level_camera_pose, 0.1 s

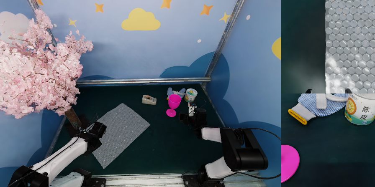R 318 743 519, -2 53 85, 100 -1 2, 97. L -308 765 304, -38 89 26, 71 10 70, 35. Camera 812, -1 72 70, 100 1 0
R579686380498553585600499502097 L423691326462589526571510570035

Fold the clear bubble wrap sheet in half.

L422690325459588523569513572035
